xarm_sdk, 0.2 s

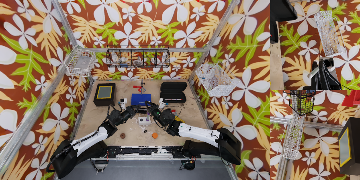R 271 -14 265, 81 58 0, 7 -11 -99, 4. L 241 41 258, 58 -81 1, -16 -10 98, 22. Camera -125 60 896, 63 1 -78, 0 -100 -1
right.set_servo_cartesian([271.4, -14.4, 264.5, -90.2, -7.6, -54.5])
right.set_gripper_position(33)
left.set_servo_cartesian([240.9, 40.6, 258.0, 89.2, -10.6, 35.9])
left.set_gripper_position(204)

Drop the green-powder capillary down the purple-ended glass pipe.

right.set_servo_cartesian([256.7, -17.8, 272.2, -94.5, -30.2, -44.6])
right.set_gripper_position(13)
left.set_servo_cartesian([208.2, 55.7, 232.4, 89.2, -34.4, 29.0])
left.set_gripper_position(249)
